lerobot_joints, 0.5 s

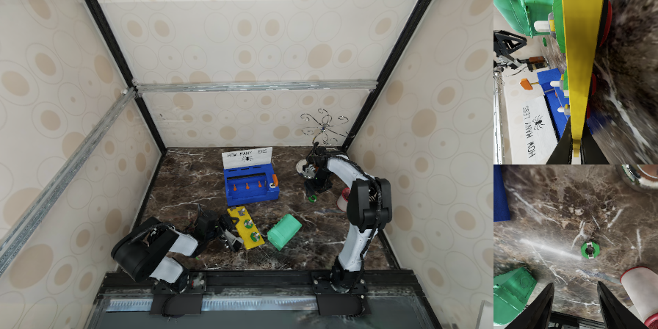R joints 4 109 86 -67 -3 -16, 354 -271 97, -2 4 -100, 34 -94 -5, 59. L joints -34 84 8 45 16 105, 237 94 52, 54 -68 -49, -22 45 -86, 8. Camera -135 40 883, 65 1 -76, 0 -100 -1
{"right_j1.pos": 4.0, "right_j2.pos": 109.2, "right_j3.pos": 86.3, "right_j4.pos": -67.3, "right_j5.pos": -2.5, "right_j6.pos": -15.8, "right_grip.pos": 64, "left_j1.pos": -33.5, "left_j2.pos": 84.5, "left_j3.pos": 8.3, "left_j4.pos": 45.2, "left_j5.pos": 15.9, "left_j6.pos": 105.0, "left_grip.pos": 8}

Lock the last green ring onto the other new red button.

{"right_j1.pos": 2.1, "right_j2.pos": 113.2, "right_j3.pos": 84.8, "right_j4.pos": -60.9, "right_j5.pos": -0.3, "right_j6.pos": -25.6, "right_grip.pos": 65, "left_j1.pos": -33.5, "left_j2.pos": 84.5, "left_j3.pos": 8.3, "left_j4.pos": 45.2, "left_j5.pos": 15.9, "left_j6.pos": 105.0, "left_grip.pos": 0}
